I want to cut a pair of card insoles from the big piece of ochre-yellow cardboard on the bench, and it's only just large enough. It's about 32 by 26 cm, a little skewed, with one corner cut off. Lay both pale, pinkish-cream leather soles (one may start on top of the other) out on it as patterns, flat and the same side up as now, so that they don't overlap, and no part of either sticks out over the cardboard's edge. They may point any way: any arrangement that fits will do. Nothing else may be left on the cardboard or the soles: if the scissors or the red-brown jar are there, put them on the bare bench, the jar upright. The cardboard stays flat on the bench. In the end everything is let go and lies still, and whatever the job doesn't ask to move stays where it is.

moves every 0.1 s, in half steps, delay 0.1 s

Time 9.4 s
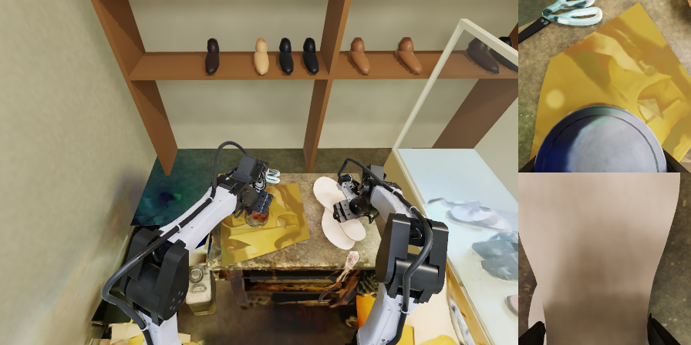C548 R574693371487594532595502531074 L497670372523584550590501456076

R502456518512498497490
R502456518512498497490 L500506502
R502456518512498497490 L500506502
R502462516510500499490 L502506500
R501476508506500499490 L502506500
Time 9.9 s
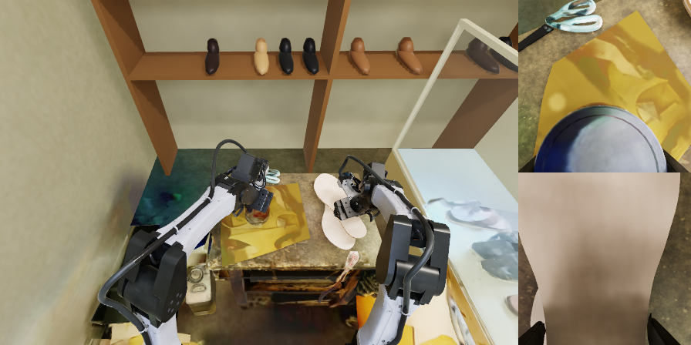C548 R575689373488593535595500531074 L497668373524583551590501456076

R500494502 L500506500
L500506500
R500504498 L500506500
R500504500 L500506500
L500506500
L500506500
L500506500
L500506500
L500506500
L500506500
L500506500
R478504498500506502490 L484506517500496502490
R456506496500512502490 L468508535500492502490
R433508491500518502490 L452510556500486502490
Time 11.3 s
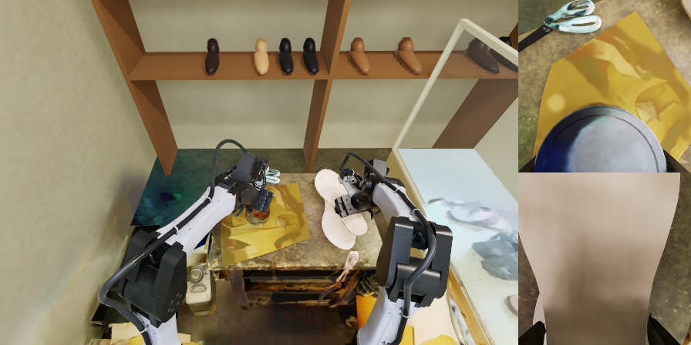C548 R574687374489592538595499531074 L497668373524583551590501456076

R419510484498524502490 L437512570500484502490
R429506483498528502490 L439512564498484502490
R433504483500534502490 L442512561498486502490
R435506483500536500490 L442512559498486500490
R430508481498538500490 L440514562498486500490
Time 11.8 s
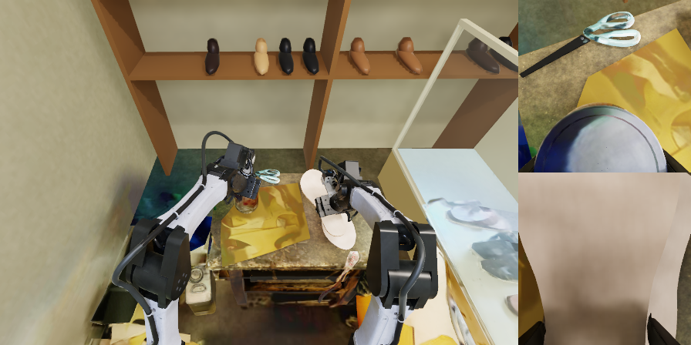C548 R557688373492592539598499522074 L487669387518582554594502466076

R455506485498530500490 L456512542496490502490
R457506486500532500490 L456514542496488502490
R451506485500532500490 L453512548496488502490
R437508486500536500490 L442512562498484500490
R453508487502528500490 L449512543498488500490
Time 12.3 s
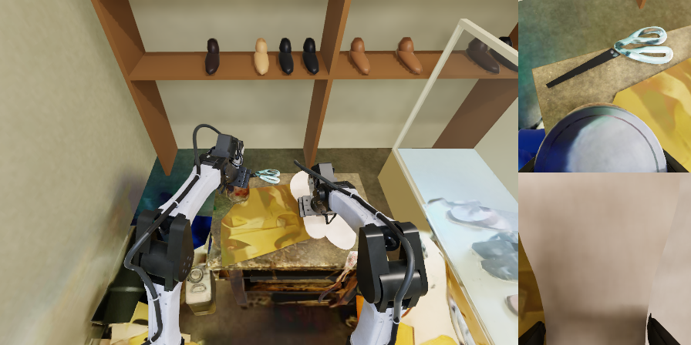C548 R543688372497592539600500508074 L478670398514582556596501473076

R455508489500530498490 L454522536496488502490
R449512489500534498490 L463528532496490502490
R440512492500536498490 L464532541498488500490
R428518495500536498490 L465540527496488500490
R430528497500540498490 L472544517496488500490
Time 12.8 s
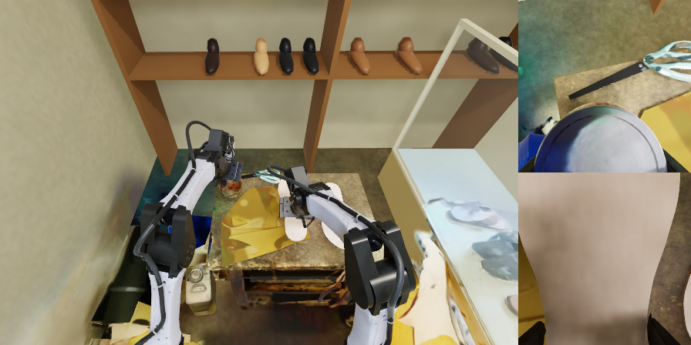C548 R529688370501592539600501495074 L470674406511582556598501479076

R438532496500540496490 L483540510498490500490
R450540497500538496490 L488540503498492500490
R464542500500536496490 L486546495494492501490
R476542502500532496490 L485554486490492503490
R490534501500524496490 L485548486490492503490
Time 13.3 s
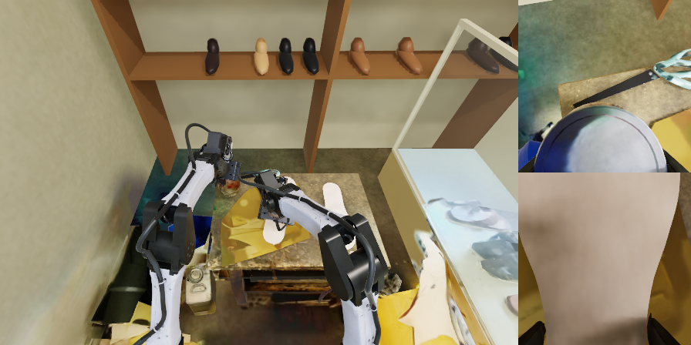C548 R514692369508592538598501478074 L469677409510580559598501481076

R498534500502520496490 L487542489490492501490
R504536500503516494490 L487538489490492501490
R506538501501514494490 L487538489492492501490
R506542499501512492490 L487538489492494501490
R506538499501510494490 L487536489490494503490
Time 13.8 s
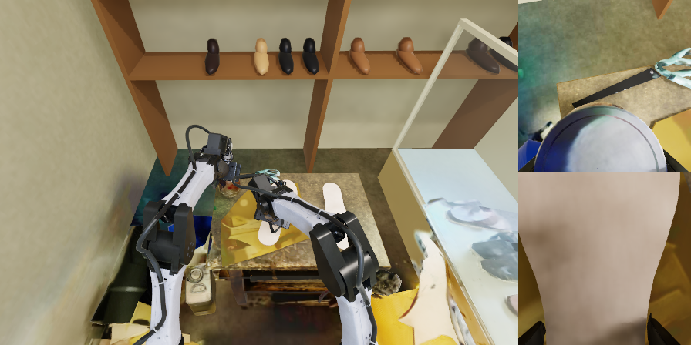C548 R512696369510592537595502470074 L469679409510581558598501481076

R506536497501506492490 L489528491492494501490
R509540495499506492490 L489518493494494501490
R511546491497504492490 L492508497
R513546489497504492490 L494504499
R513540487497504492490 L496502498
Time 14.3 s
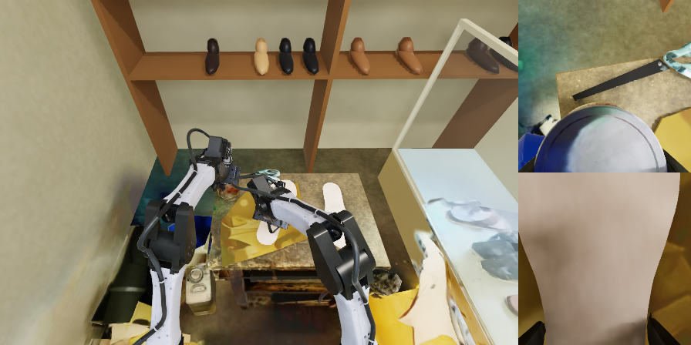C548 R511697370510592539595503468074 L468682408508583556599501484076

R514538485495504491490
R513536487495504491490
R513536487495504491490
R513536487495504491490
R511530489497504492490
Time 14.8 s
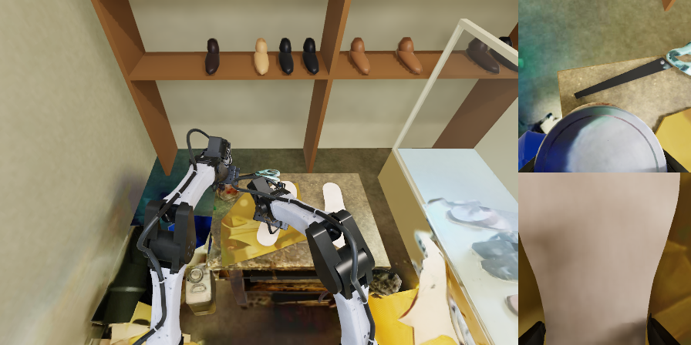C548 R512699370511592538595502468074 L467683407508583555599501485076

R507516493499502494490
R504504498
hold
hold
hold
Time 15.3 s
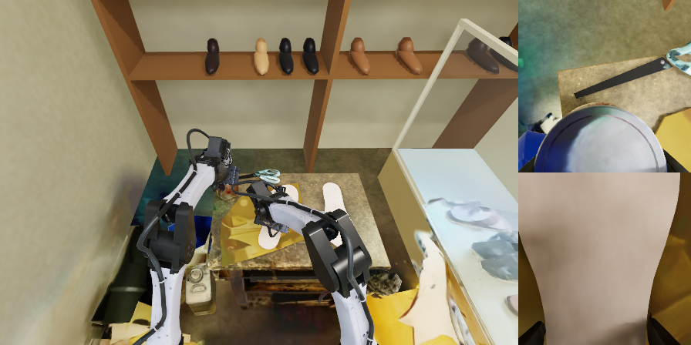C548 R513702369514592537594498467074 L467683407508583555599501485076

hold
hold
R500500500500500502518 L500500502502502500517
R500500500500500502518 L500500502502502500517
R500498500500500502515 L500500500502502500514
hold
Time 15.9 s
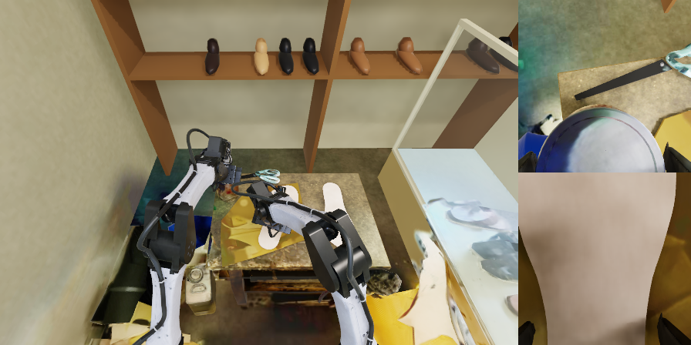C548 R513702369514592537594499467090 L467682408508582556599501485091

L500502496
L498504496
R498486502502500502500 L498486496502500500500
R496472504506500505500 L500468498506500501500
R493450507511500507500 L500436500512500499500
